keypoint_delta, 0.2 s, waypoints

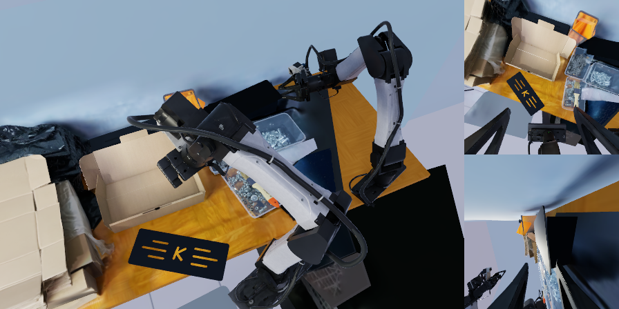R 178 936 920, -97 24 -10, 24 97 2, 39. L -102 678 448, -31 88 35, 73 -1 68, 92. Camera 999, 0 82 57, 100 0 0

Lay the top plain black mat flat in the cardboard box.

R496505495499501502504509499 L500500500
